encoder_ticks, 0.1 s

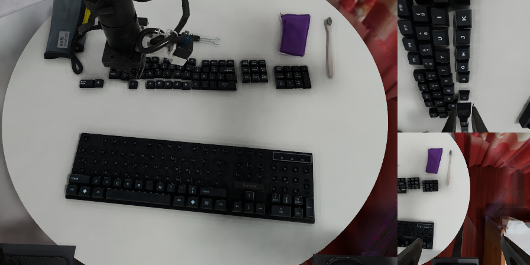R joints -13 79 98 -84 -7 -10, 280 -354 295, 45 2 -89, -1 -100 -3, 92. L joints -26 124 102 -69 0 66, 376 130 56, 0 0 -100, -100 2 0, 16. Camera 26 -13 535, 42 3 -91, 3 -100 -2
1898,2941,3165,1093,1974,1929,92,1755,3458,3209,1265,2052,2793,16

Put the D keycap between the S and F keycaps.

1898,2941,3165,1093,1974,1929,92,1750,3462,3211,1273,2049,2783,13
